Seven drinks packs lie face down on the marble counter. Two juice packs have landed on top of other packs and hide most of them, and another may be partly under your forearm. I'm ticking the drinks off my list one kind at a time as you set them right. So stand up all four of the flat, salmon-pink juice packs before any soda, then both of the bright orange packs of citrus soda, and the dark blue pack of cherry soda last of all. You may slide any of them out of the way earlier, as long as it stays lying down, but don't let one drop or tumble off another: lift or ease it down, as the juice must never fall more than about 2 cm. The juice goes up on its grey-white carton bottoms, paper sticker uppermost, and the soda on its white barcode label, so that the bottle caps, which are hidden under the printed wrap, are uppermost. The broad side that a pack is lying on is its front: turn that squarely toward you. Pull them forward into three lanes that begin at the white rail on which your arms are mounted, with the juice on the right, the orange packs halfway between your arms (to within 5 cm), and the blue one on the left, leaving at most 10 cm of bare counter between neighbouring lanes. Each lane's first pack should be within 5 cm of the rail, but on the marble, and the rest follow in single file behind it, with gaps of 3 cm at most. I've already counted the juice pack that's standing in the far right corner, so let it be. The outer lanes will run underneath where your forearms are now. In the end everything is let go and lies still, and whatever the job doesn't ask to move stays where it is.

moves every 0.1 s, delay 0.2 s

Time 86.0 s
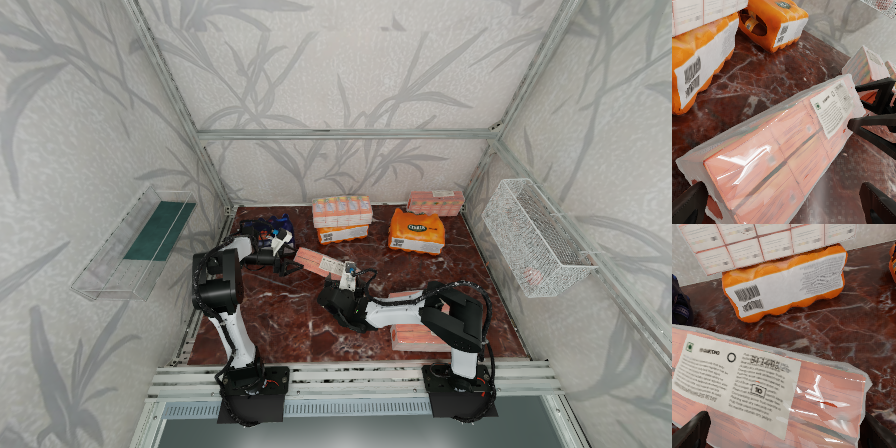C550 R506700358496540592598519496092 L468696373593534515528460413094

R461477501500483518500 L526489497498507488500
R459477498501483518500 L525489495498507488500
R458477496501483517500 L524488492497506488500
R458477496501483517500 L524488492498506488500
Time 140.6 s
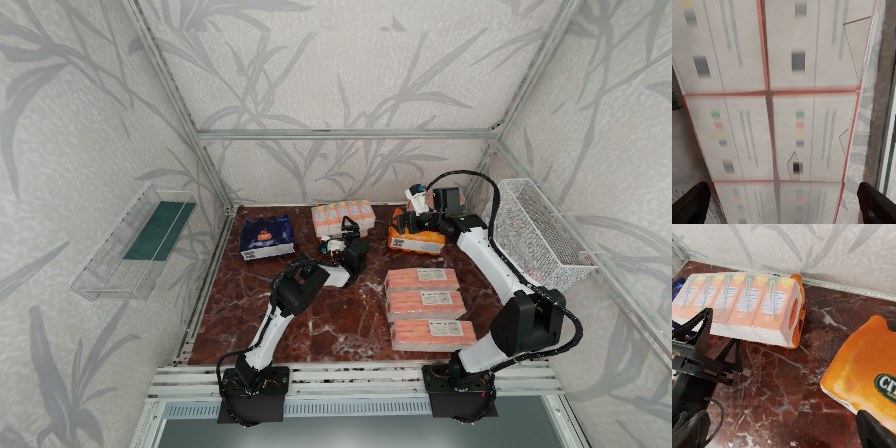C550 R554661390452562562587523544093 L508689407479505598502400505092

L501502502
L500502504
L499501507
L499501508
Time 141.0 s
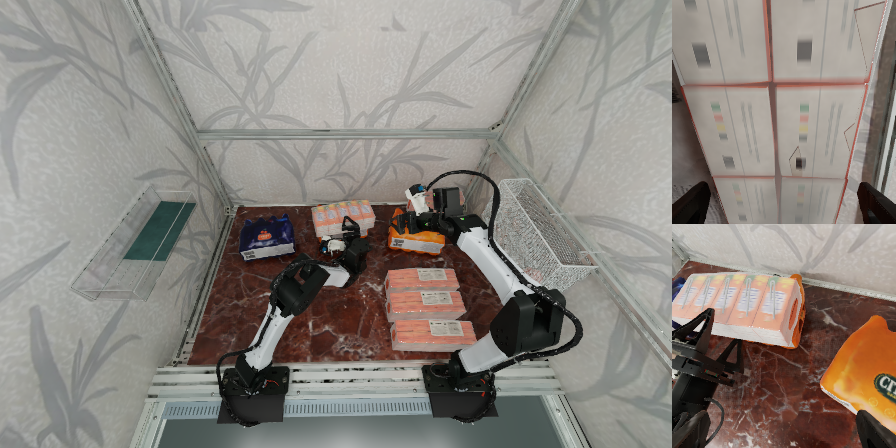C550 R554661390452562562587523544093 L508689407481505598501400505092

L500501509
L498504511
L496506511
L495508509
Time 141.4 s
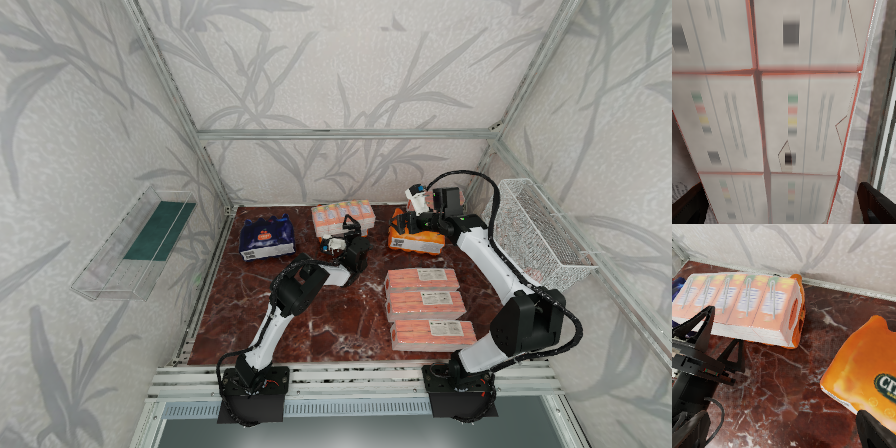C550 R554661390452562562587523544093 L510688408482504598500400504092

L496509507
L497509506
L497509506
L497509506
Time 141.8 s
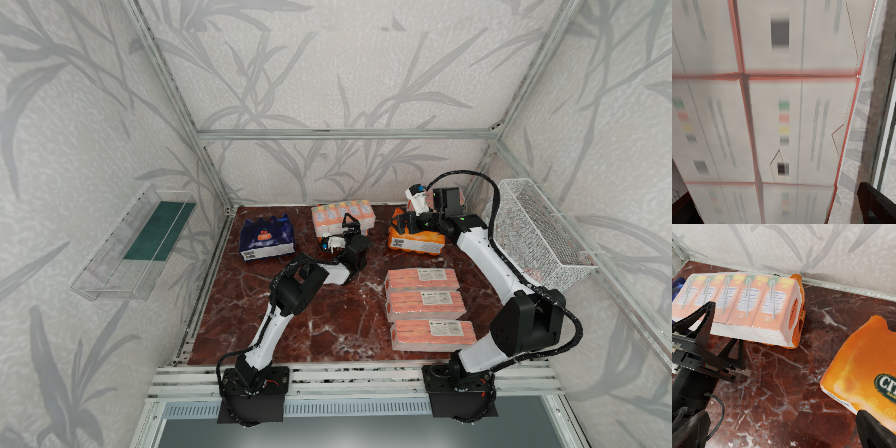C550 R554661390452562562587523544093 L509687409483504598500400504092

L497508504
L497506502
hold
hold
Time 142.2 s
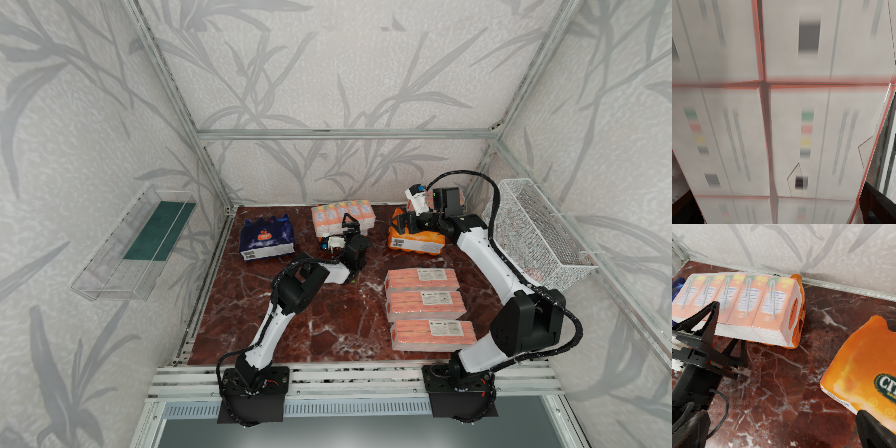C550 R554661390452562562587523544093 L509689411482505598500400505092

hold
hold
L500499500500500500486
L500499500500500500486
L500499500500500500492
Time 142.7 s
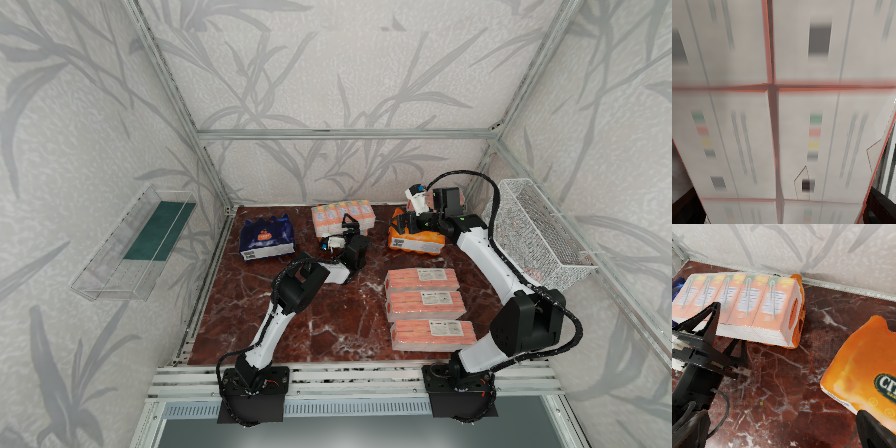C550 R554661390452562562587523544093 L509690411482505598501400505089

hold
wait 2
L500499500500500500492
L500499500500500500492
L500499500500500500495
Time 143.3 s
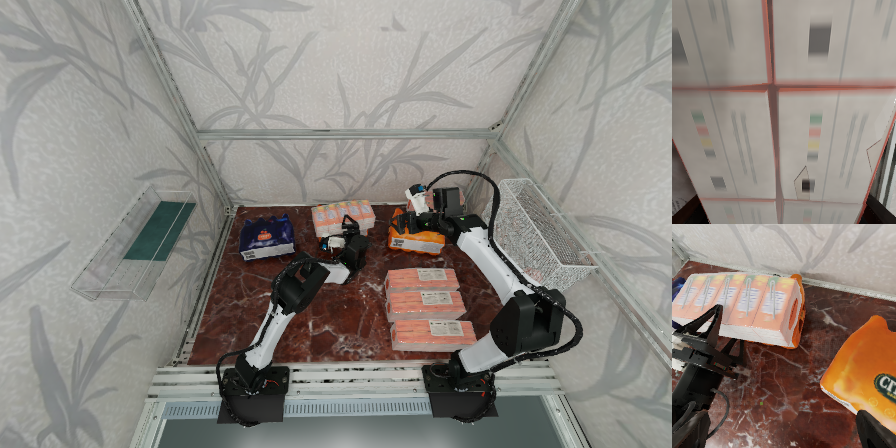C550 R554661390452562562587523544093 L509690411482505598501400505077

hold
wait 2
L500499500500500500493
L500499500500500500494
L500498500501500500495
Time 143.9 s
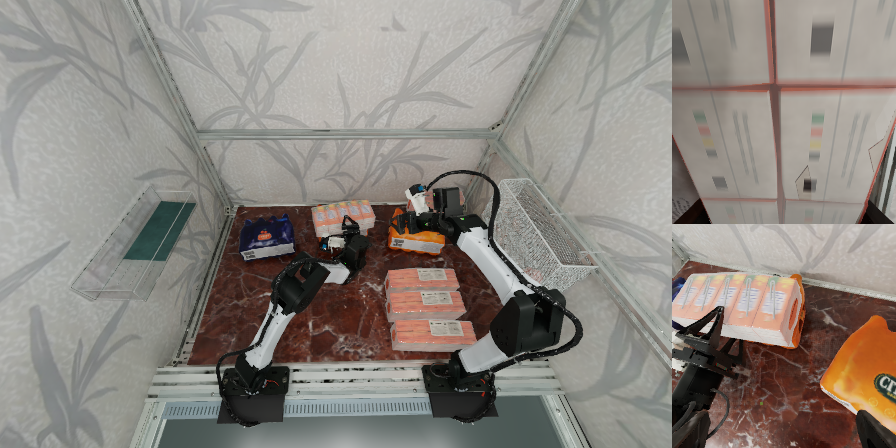C550 R554661390452562562587523544093 L509690411482506598501400506071

L500498500501500500495
L500498500501500500495
L500498500501500500488
hold
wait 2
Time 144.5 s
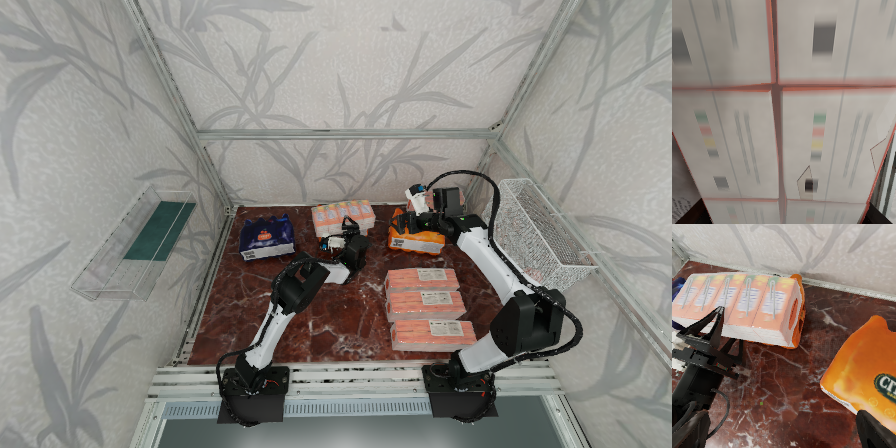C550 R554661390452562562587523544093 L509690411482506598501400506070

hold
hold
hold
hold
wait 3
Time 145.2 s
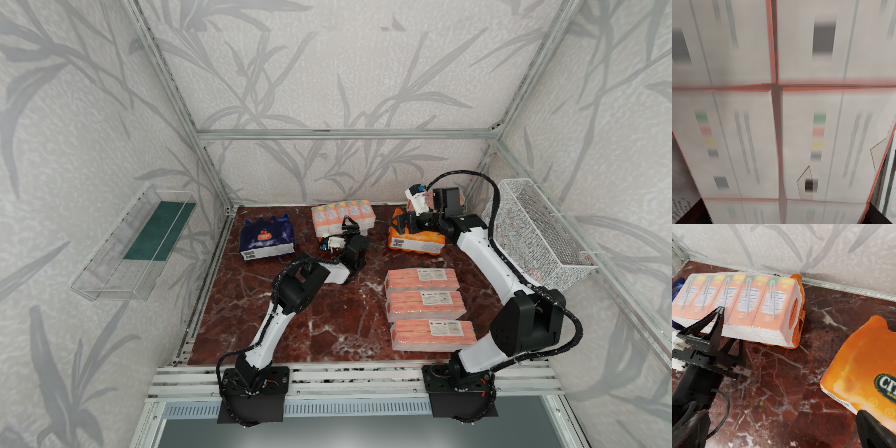C550 R554661390452562562587523544093 L509690411482505598501400506070

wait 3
L500487500503500497490
L500475501506500495490
L501463501508500493490
L501451501511499490490
L501452501511499490490
L501452501511499490490
L501452501511499490490
L501452501511499490490
L501456501510500491490
L500460501509500492490
L500464501508500493490
L500467501507500494490
L500470500506500494490
L500472500505500495490
L500472500505500495490
L500473500505500495490
L500472500505500495490
L500472500505500495490
L500472500505500495490
L500472500505500495490
L500473500505500495490
L500473500505500495490
L500474500506500495490
L501476501506500494490
L501477501506500494490
L501478501506500494490
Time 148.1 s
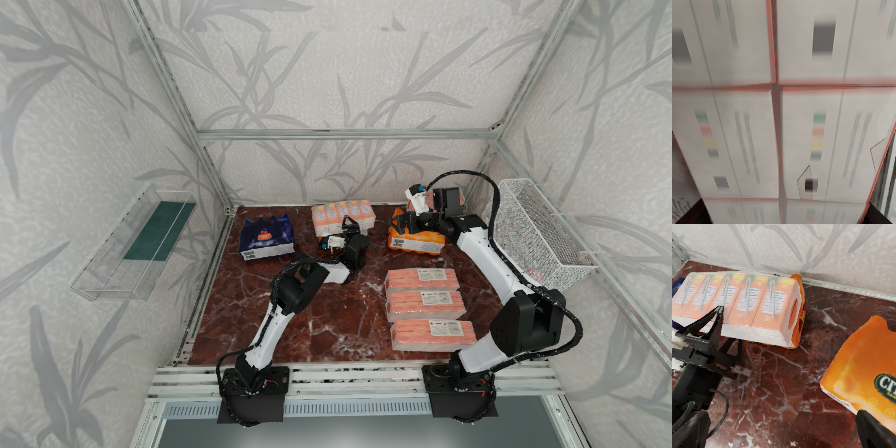C550 R554661390452562562587523544093 L509689411482506598503400507070

L501478501506500494490
L501479501506500493490
L501480501507500493490
L501483501506500493490
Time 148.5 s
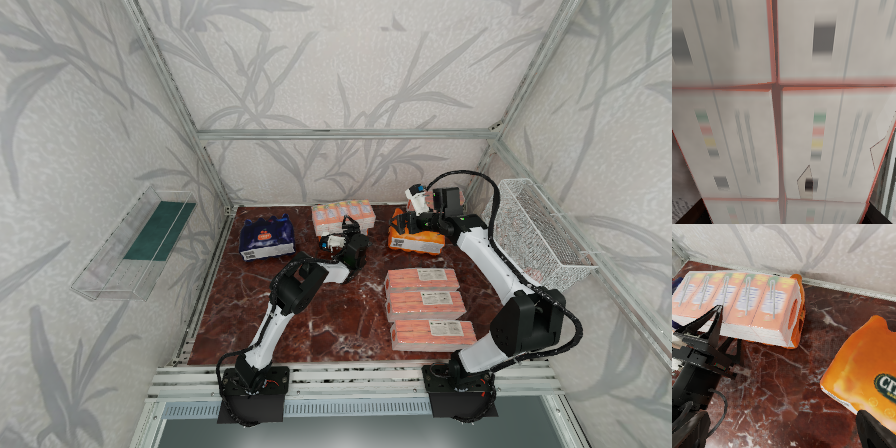C550 R554661390452562562587523544093 L508689411482506598504400507070

L501485501506500494490
L501487501506500494490
L501487501506500494490
L501487501506500494490
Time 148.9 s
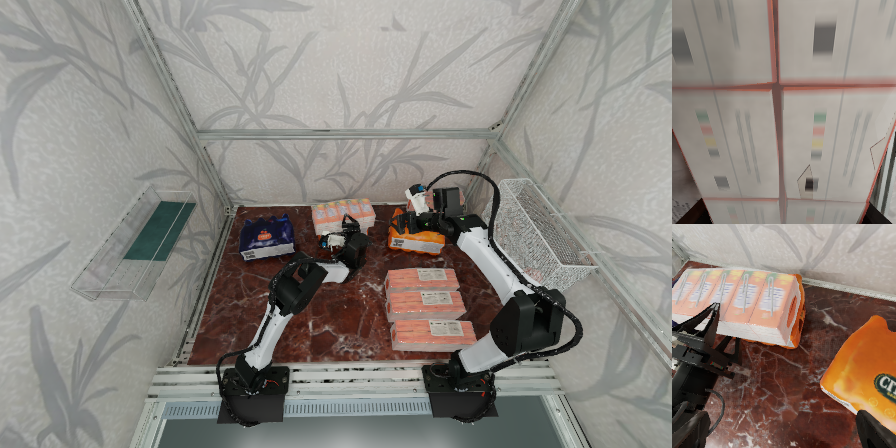C550 R554661390452562562587523544093 L508687411482506598503400506070

R500500498500501503500 L502478499505503494490
R500499495499501506500 L503469497505506494490
R502499485495505518500 L509454491505519494490
R503500475490507528500 L515442485506531493490
R505498467487509536500 L520442477507541495490
R502490466488509540500 L527448474507546496490
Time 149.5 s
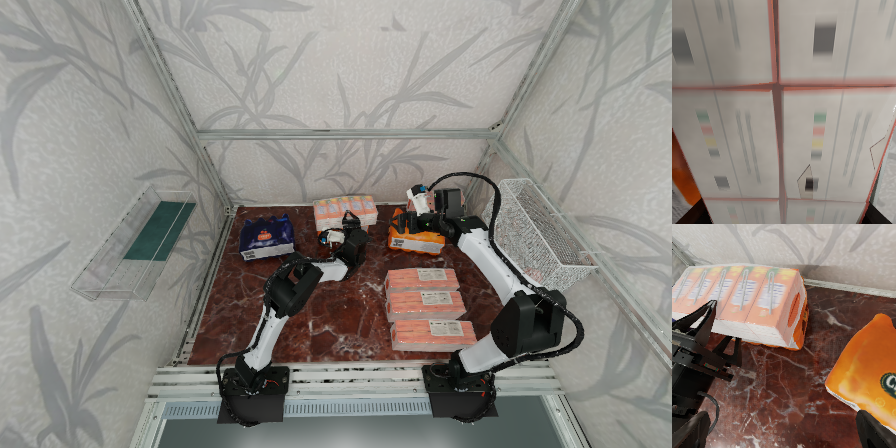C550 R554662389449560562586531541093 L510680410491506599502400507070

R501488466488507542500 L531464467508551498490
R501490466487505543500 L534477459508554502490
R501491466487502542500 L531490446509556504490
R500492464487500541500 L528492436510557504490
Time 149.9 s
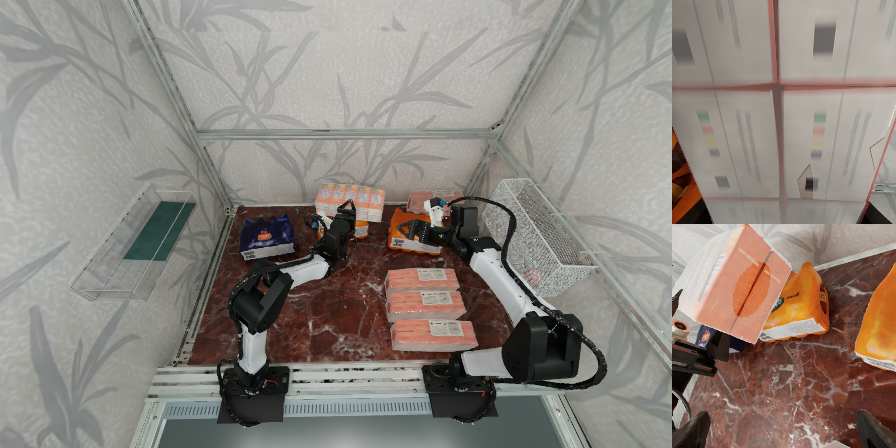C550 R558663379437548561572565523093 L513662404530504595499400504070

R496491460488495539500 L523492424511557501490
R493490457489491538500 L518485416513557498490
R485490454489486535500 L515477410515556494490
R478491452489482532500 L512472406517554491490
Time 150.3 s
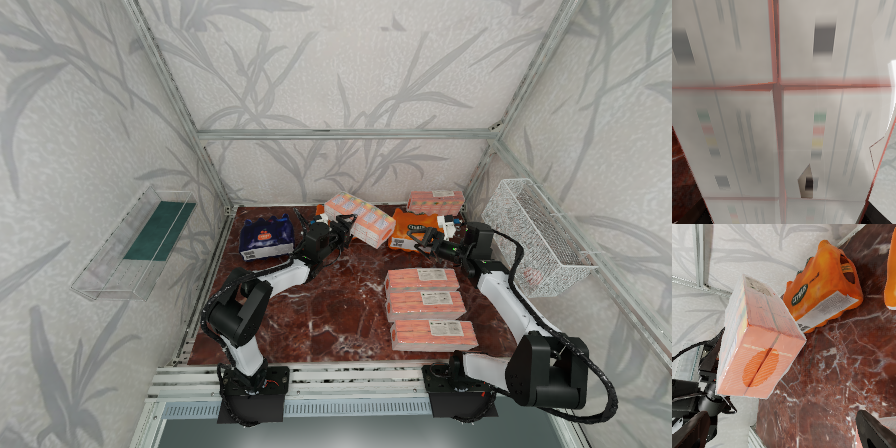C550 R560663369425529559542590508093 L517667388570514570508401512070

R470490453489479527500 L514471411517550489490
R467489455490478522500 L516476416516547489490
R475489467494484514500 L514483440515535490490
R485491478498490508500 L509491462513522492490
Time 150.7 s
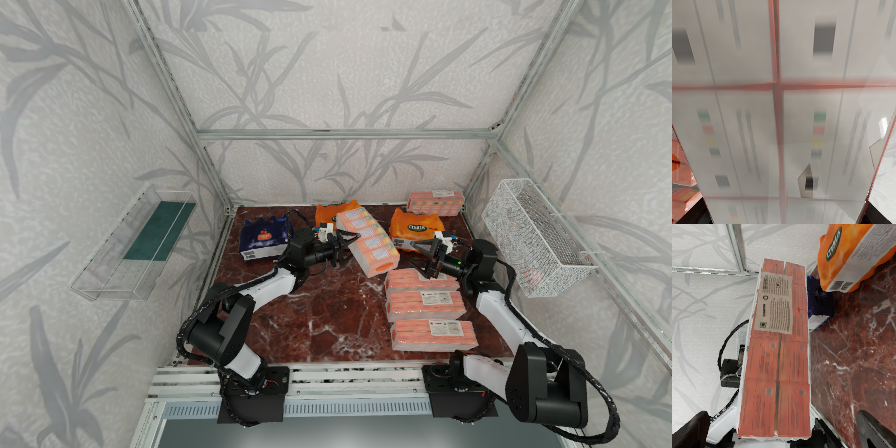C550 R555663357411510545511599499093 L519663365594510533507401510070

R495494488500496504500 L504498478510513494490
R497500492500498502500 L502505487507507496490
R498504493 L502509491505505497490
R498506493 L502511493504504497490
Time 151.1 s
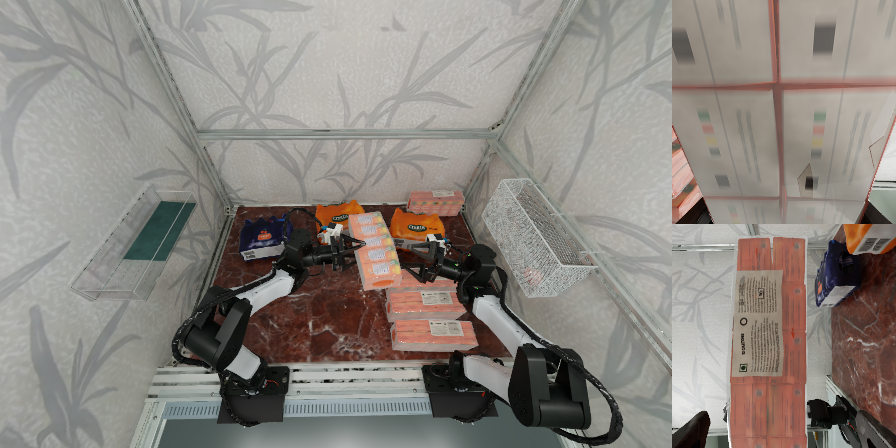C550 R550659352407503536502600497093 L521657355599501513501400502070

R498505495 L502509495504504497490
R498503497 L503503497506503496490
L504496500508502495490
L503491502509501495490
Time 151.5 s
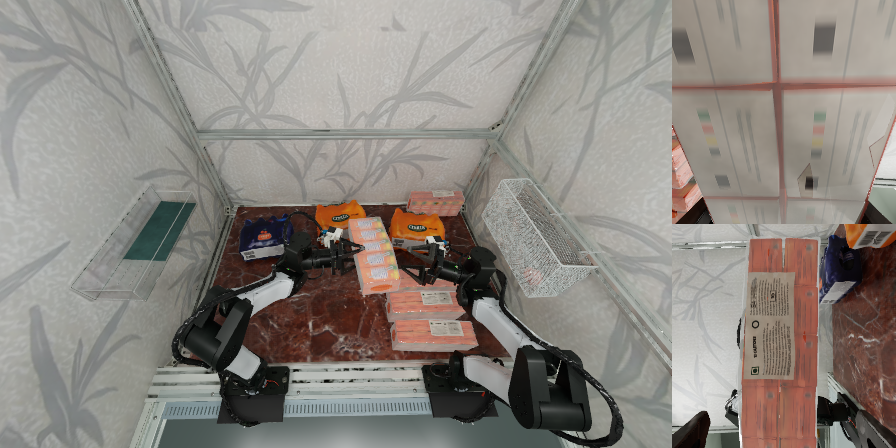C550 R550660350406502535501600496093 L521661353599503510502400505070

L502487501510500495490
L501482500512500494490
L500480499512500494490
L500480500512500494490
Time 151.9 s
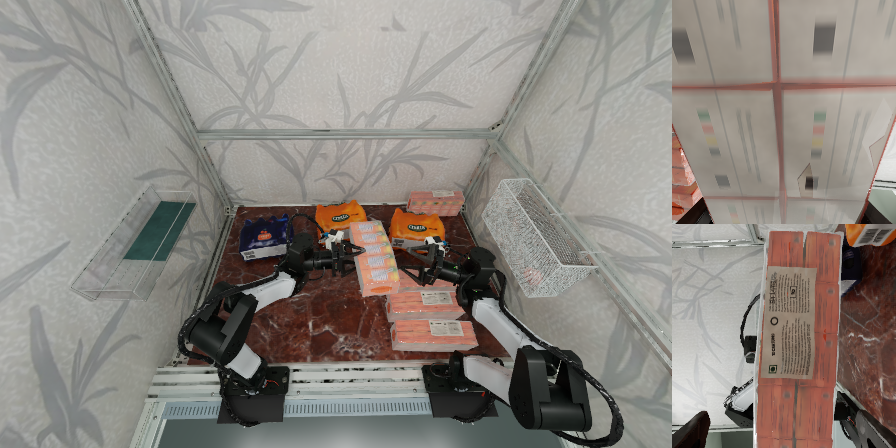C550 R550660350406502535501600496093 L521664354599504509504400508070

L500480500512500494490
L500480500512500494490
R493504504498500501500 L500480500512500494490
R486509507497500501500 L500480500512500494490
R481510510496500502500 L500480500511500493490
R481510513496502502500 L500480500511500493490
R482505514498504501500 L500480500511500494490
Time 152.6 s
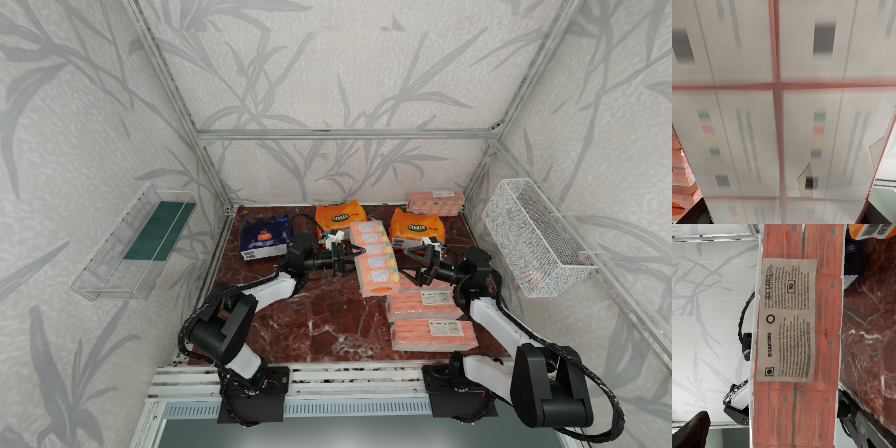C550 R546662350405502532501600495093 L522664353599504509504400507070

R484501514499504501500 L500480500511500494490
R490499513500504501500 L500480500511500494490
R492497514500504501500 L500480500511500494490
R493495513501504501500 L500480500511500494490
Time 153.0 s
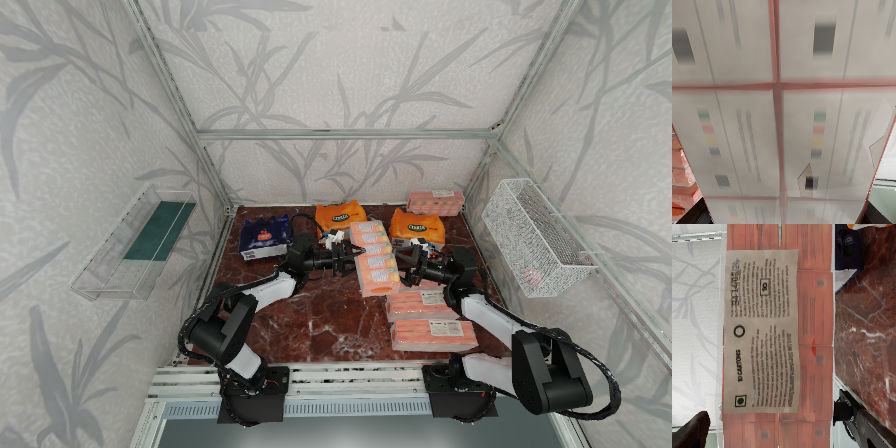C550 R540664351405503531501600492093 L522664353599504509504400507070

R492494512501503501500 L500480500511500494490
R494493512 L500480500511500494490
R494492513 L500481500511500494490
R493490513502502501500 L500481500511500494490
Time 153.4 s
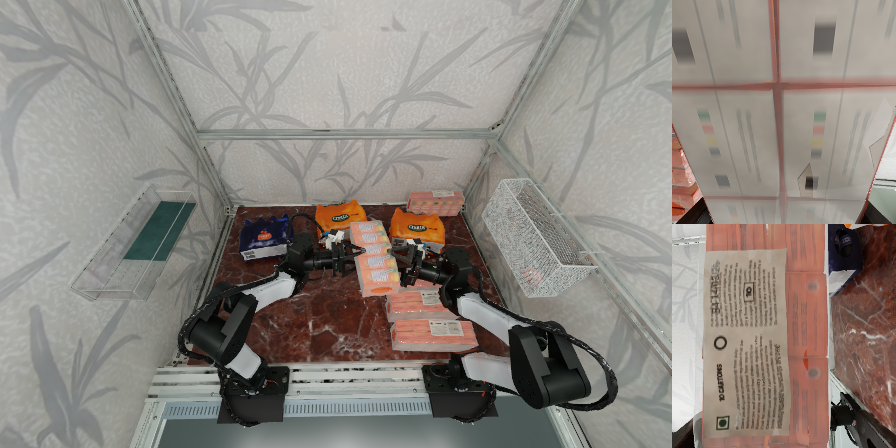C550 R537666352405504532501600490093 L522664353599504509504400507070

R492489513502502501500 L500480500510500494490
R494490512502502501500 L500480500510500494490
R497490511503502501500 L500481500510500494490
R499490510503502501500 L500481500510500494490
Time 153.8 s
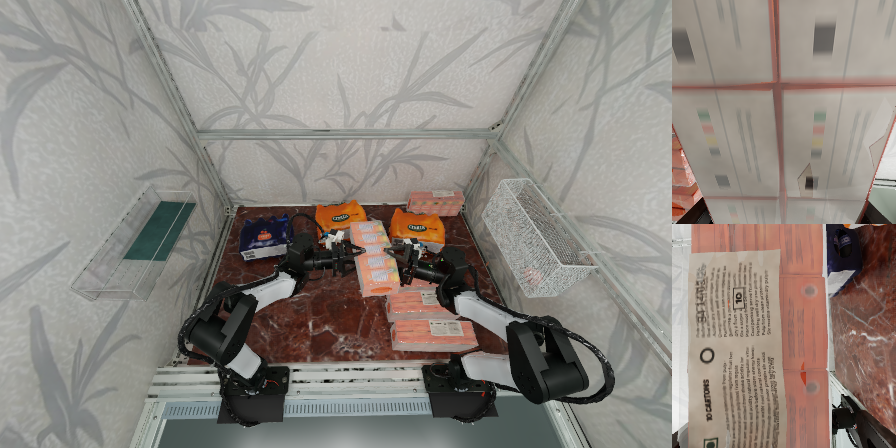C550 R534666353405504532501599490093 L522664353599504509504400506070

R500489509503502501500 L500481500510500494490
R500489509503502501500 L500481500510500494490
R499489509503501501483 L500481500510500494490
R499491507502501501483 L500481500510500494490
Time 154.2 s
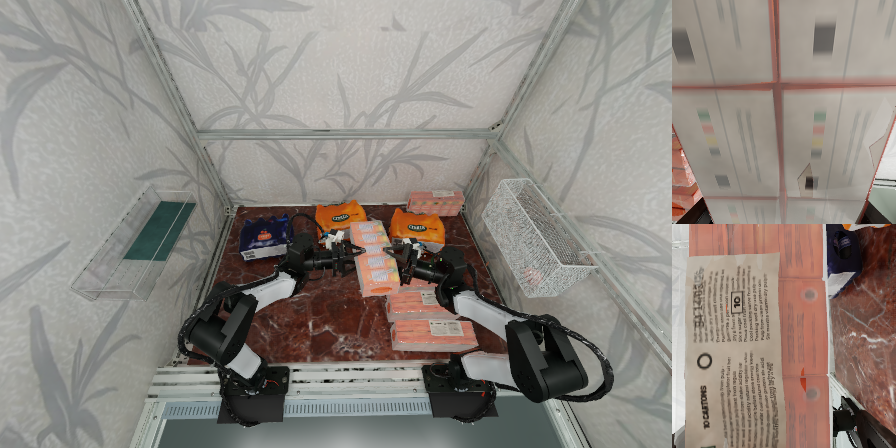C550 R534666354406504533501599490093 L522664353599504509504400506070

R500495504501501500491 L500481500510500494490
R500498501 L500481500510500494490
L500481500510500494490
L500481500510500494490
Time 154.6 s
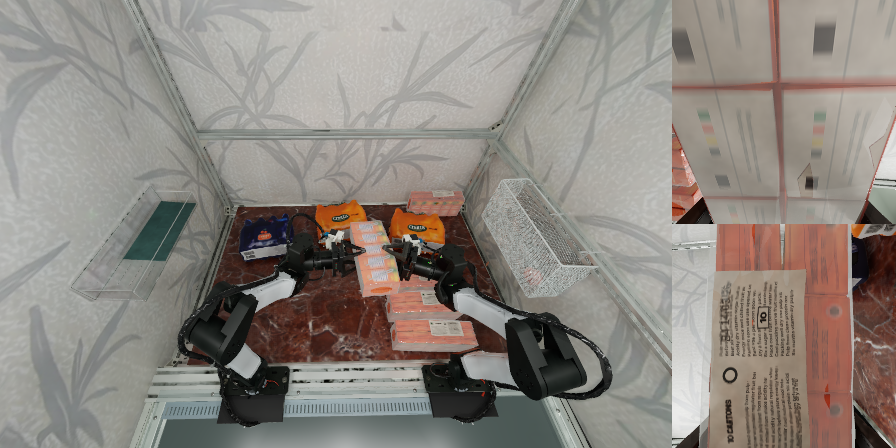C550 R534664356406503534500600492076 L522664353599504509504400506070

R500500500500499500490 L500481500510500494490
R500501499499499500490 L500481500510500494490
R500501499499500500495 L500481500511500494490
L500481500510500494490
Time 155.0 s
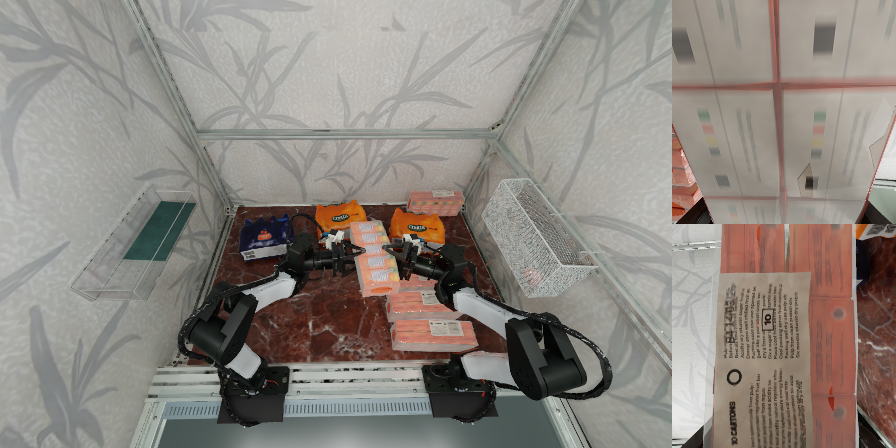C550 R534664356406503534500600492070 L522664353599504509504400507070

L500481500510500494490
L500481500510500494490
R500501499500499500488 L500481500511500494490
R500501499500500500488 L500481500510500494490
R500501500500500500489 L500481500510500494490
L500481500511500494490
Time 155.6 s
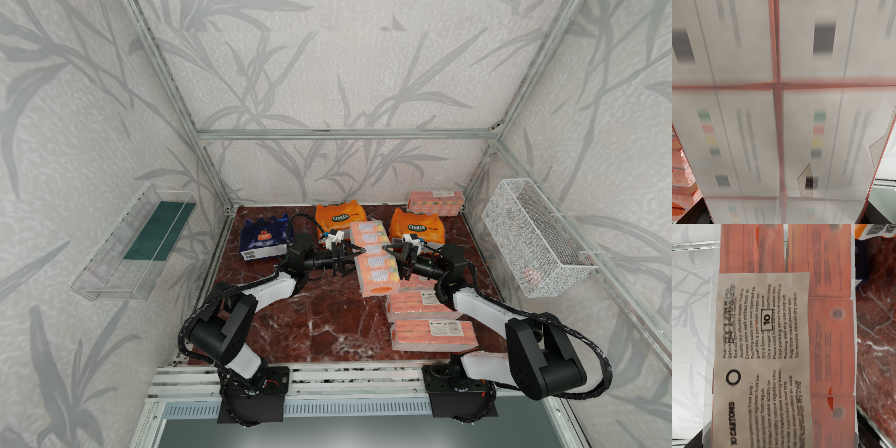C550 R534664356406503534500600492069 L522664353599504509504400507070

L500481500511500494490
L500481500510500494490
L500481500510500494490
L500481500511500494490
L500481500511500494490
L500481500510500494490
L500481500511500494490
L500481500511500494490
L500481500511500494490
L500481500511500494490
L500481500510500494490
L500481500511500494490
L500481500511500494490
L500481500511500494490
R500483499508500502490 L499506499499500500490
R500465499516499504490 L499530498488500506490
R500465499516499504490 L499529498489500506490
R500466499515500504490 L499528498489500506490
R501466499516500504490 L499528498489500506490
R501466499516500504490 L499528498490500505490
R501466499516500504490 L499528498490500505490
R501466499516500504490 L499528498490500506490
R500466499516500504490 L499527498490500505490
R501466499515500504490 L499527498490500505490
R501467499515500504490 L499526498490500505490
R500467499515500504490 L499526498490500505490
R500482500510500502490 L499507499498500501490
R501496500504500500490 L500489500506500497490
R500496500504500501490 L500489500506500497490
R500495500504500501490 L500490500505500497490
R500495500504500501490 L500490500505500497490
R500495500504500501490 L500490500505500497490
R501495500504500501490 L500490500505500497490
R500495500504500501490 L500490500505500497490
R500495500504500501490 L500490500505500497490
R500495500504500501490 L500490500505500497490
R500495500504500501490 L500490500505500497490
R500495500504500501490 L500491500504500498490
R500496500503500501490 L500492500504500498490
R500497500 L500493500503500498490
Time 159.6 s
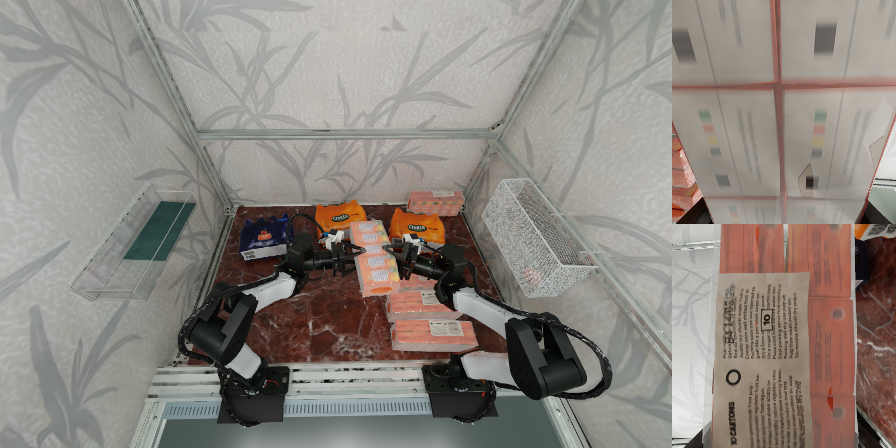C550 R534663356406502534500600493069 L522664354599504510503400506070

R500497500 L500493500503500498490
R500498500 L500494500
L500495500
R500493499503500501490 L500505499498501501490
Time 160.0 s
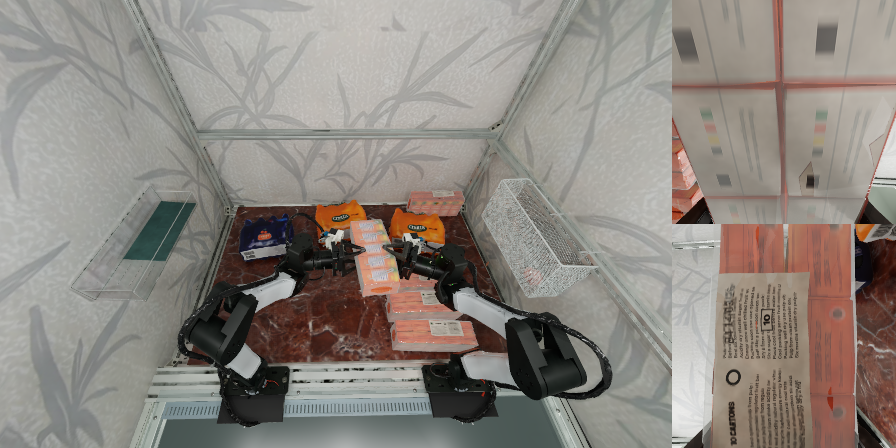C550 R534663356406501535500600495069 L521663354599503510502400505069

R500488499505500501490 L500513499495501503490
R500485499506499501490 L500519498492501504490
R500485500506500502490 L500519498492501504490
R500485499506500502490 L500518498492501504490
R500485499506499501490 L500519498492501504490
R500485499506500501490 L500518498492501504490
R500485499506500501490 L500519498492501504490
R499485499506499502490 L500518499492501504490
R500485500506500501490 L500518498492501504490
R500488500505500501490 L500513499495501503490
R500490499505500501490 L500508499497501502490
R500491499505500501490 L500505499499500501490
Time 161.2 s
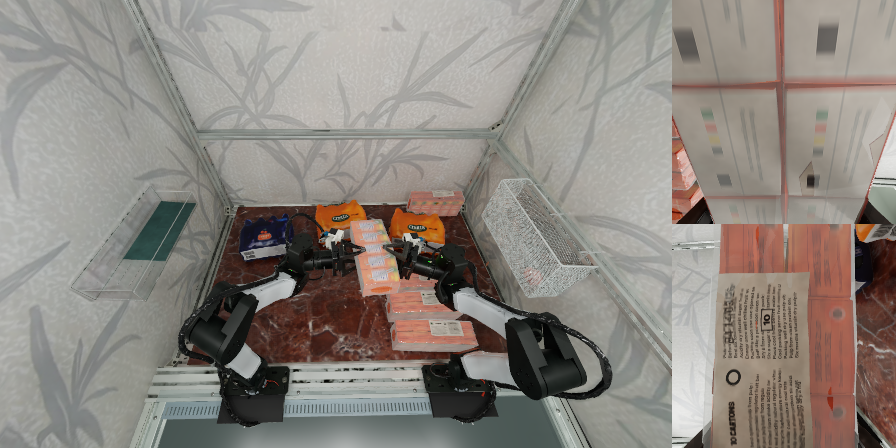C550 R534663356406502535499600494069 L522663354599503510502400505069

R500493499504500501490 L500502499500500501490
R500495500504500500490 L500499499501500500490
R500497499503500500490 L500496499502500500490
R500499499 L500493499504500499490
L500493499504500499490
L500493499503500499490
L500493499503500499490
L500493499503500499490
L500493499503500499490
L500493499504500499490
L500494499503500499490
L500494499503500499490
L500494500503500499490
R500498500 L500494499503500499490
R500498500 L500494499503500499521
R500498500 L500494500503500499521
L500496500502500500515
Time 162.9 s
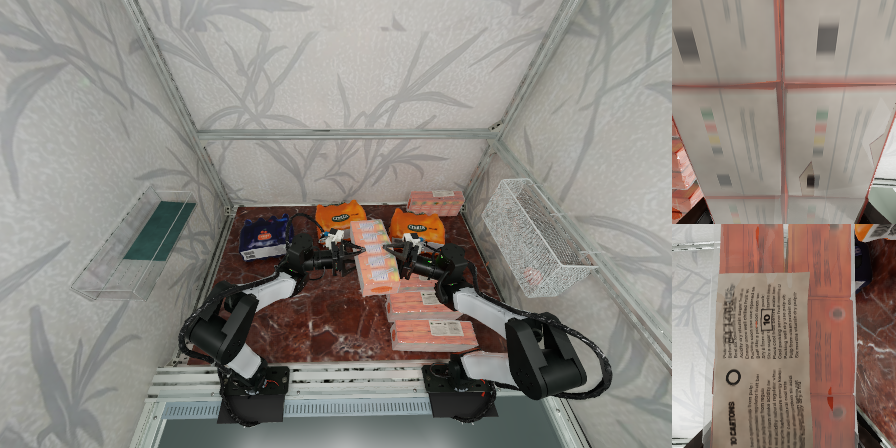C550 R534663356406502535499600494069 L522663354599502510502400505072

R500498500 L500503503
R500498500 L500503503
R500498500 L500503503
R500498500 L500503503
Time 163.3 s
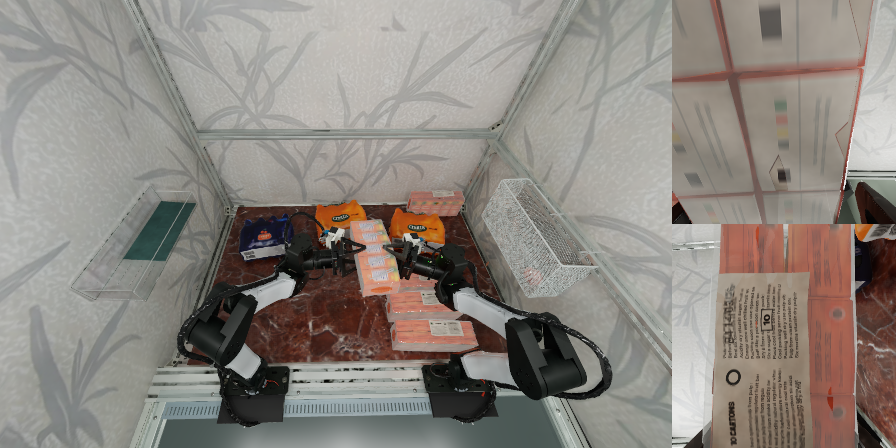C550 R534663356406502535500600494069 L522661353600500509500400501089

R500498500 L500503503
R500498500 L500503503
R500498500 L500503503
R500497500 L499502502
